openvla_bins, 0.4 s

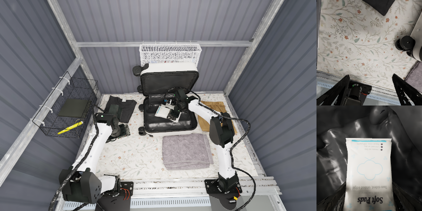R 85 61 985, -48 36 80, 37 -75 56, 81. L -232 181 778, -8 48 88, 94 -27 23, 92. Camera 882, 1 -64 -77

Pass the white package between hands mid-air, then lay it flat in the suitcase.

128 130 131 129 128 128 255 128 128 128 128 128 128 255
